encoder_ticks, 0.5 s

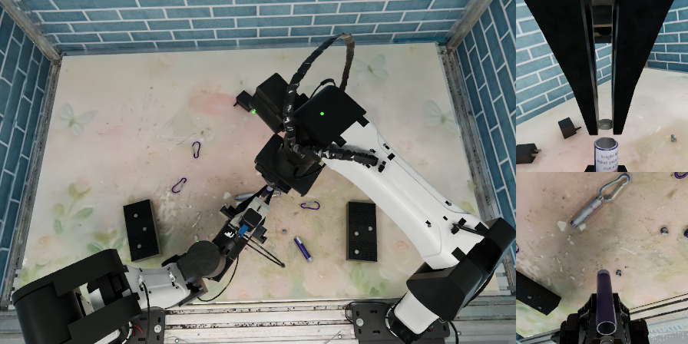R joints 40 105 108 -84 -13 77, 258 -41 209, -5 26 -96, -59 -79 -18, 7. L joints -62 101 23 81 -24 14, 251 -26 167, 79 -61 5, -59 -78 -21, 12. Camera 52 -13 828, 35 0 -94, -3 -100 -2
2504,3248,3277,1087,1904,2920,7,1342,3201,2315,2973,1771,2206,12

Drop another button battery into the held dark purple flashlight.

2506,3248,3261,1100,1904,2922,0,1342,3201,2315,2973,1771,2206,0
